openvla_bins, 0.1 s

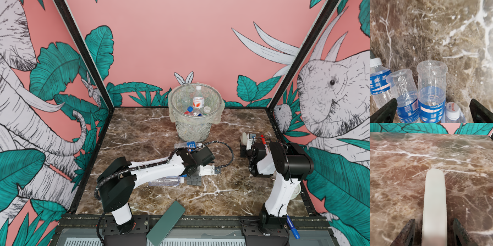R 367 133 1007, 3 -39 92, 100 2 -2, 46. L 58 236 813, 19 36 91, -6 93 -36, 88. Camera 884, 1 -64 -77

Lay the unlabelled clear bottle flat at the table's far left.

127 135 119 125 128 127 129 128 128 128 128 128 128 252
